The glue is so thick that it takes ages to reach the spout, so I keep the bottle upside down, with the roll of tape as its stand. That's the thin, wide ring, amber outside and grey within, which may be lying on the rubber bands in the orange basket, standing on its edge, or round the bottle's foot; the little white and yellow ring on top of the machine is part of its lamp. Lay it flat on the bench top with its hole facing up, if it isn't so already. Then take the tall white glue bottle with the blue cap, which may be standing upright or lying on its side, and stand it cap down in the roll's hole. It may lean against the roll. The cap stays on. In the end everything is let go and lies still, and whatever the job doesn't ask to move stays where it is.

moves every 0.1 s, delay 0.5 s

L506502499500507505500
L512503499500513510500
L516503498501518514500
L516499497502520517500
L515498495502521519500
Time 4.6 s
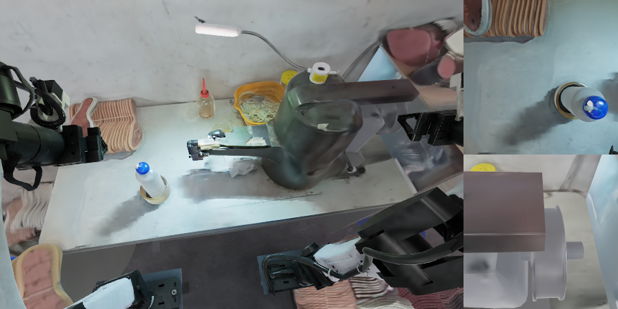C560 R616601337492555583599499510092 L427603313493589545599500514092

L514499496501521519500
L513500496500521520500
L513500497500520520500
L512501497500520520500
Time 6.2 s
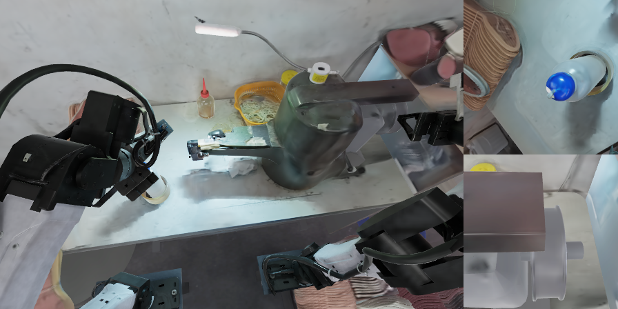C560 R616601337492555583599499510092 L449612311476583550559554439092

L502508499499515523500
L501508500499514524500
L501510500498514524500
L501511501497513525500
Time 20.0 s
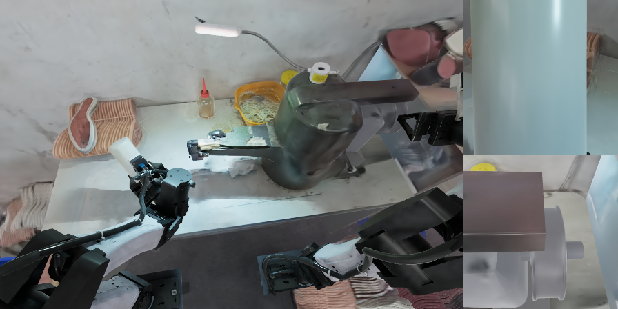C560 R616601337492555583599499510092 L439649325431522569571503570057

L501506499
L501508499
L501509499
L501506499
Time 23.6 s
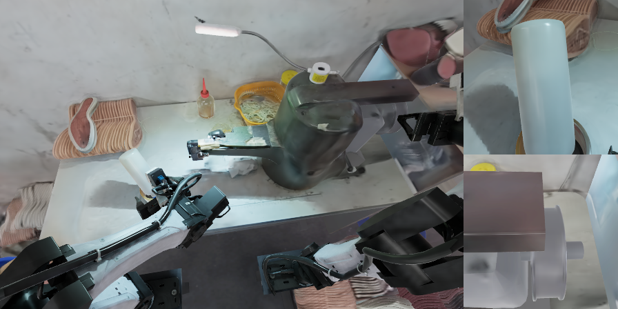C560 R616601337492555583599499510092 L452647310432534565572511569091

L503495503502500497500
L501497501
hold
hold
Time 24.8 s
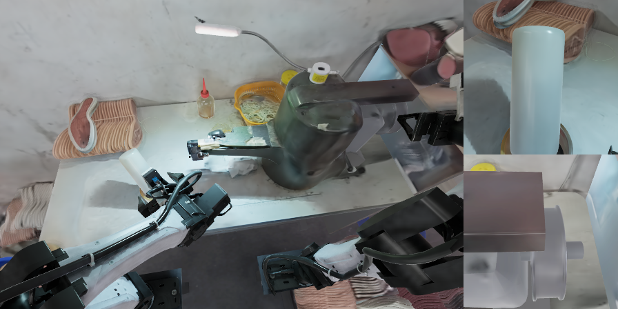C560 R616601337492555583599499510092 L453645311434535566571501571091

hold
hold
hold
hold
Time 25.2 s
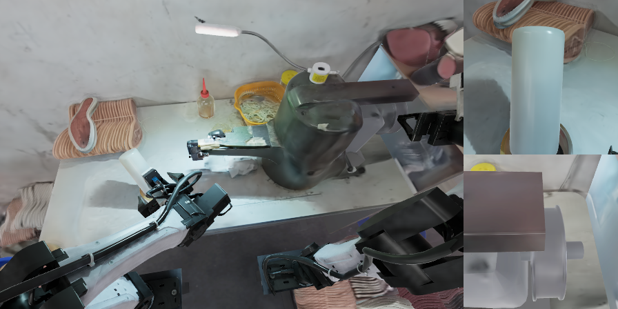C560 R616601337492555583599499510092 L453645311434535566571501571091

done
